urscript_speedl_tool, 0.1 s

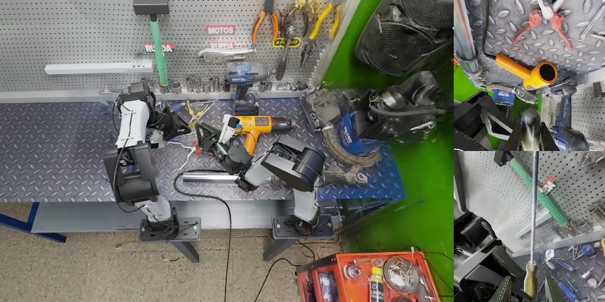R -83 745 493, -62 -17 76, 45 72 53, 33. L -133 768 497, 68 71 20, -38 10 92, 18. Camera 949, 0 88 47, 100 -1 0

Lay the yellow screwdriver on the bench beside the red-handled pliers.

speedl(in_tool([0.003, 0.001, 0.030, 0.00, 0.00, 0.00]), a=5) # right
rq_move(181) # right
speedl(in_tool([0.000, 0.000, 0.000, 0.00, 0.00, 0.00]), a=5) # left
rq_move(255) # left
